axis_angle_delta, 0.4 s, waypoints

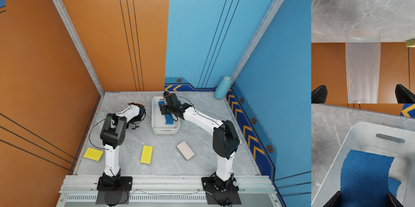R 444 7 157, 63 34 -70, 37 -92 -12, 55. L 354 340 104, 7 87 -49, -100 7 -2, 94. Camera -113 56 881, 64 1 -77, 1 -100 -1

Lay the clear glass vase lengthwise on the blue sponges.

right position: 0.0 0.0 0.0; rotation: -0.50 0.80 -0.34 0.3; gripper: 3.6
left position: -0.6 0.3 1.2; rotation: 0.79 0.51 -0.35 2.2; gripper: 9.4
